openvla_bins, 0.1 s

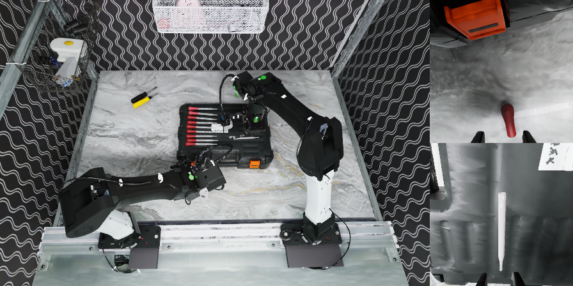R 130 -43 951, -1 49 87, -7 -87 49, 19. L -71 153 918, -3 11 99, 97 23 0, 28. Camera 944, 2 -48 -88

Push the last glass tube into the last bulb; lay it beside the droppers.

128 130 132 128 128 128 56 128 130 133 128 129 128 78
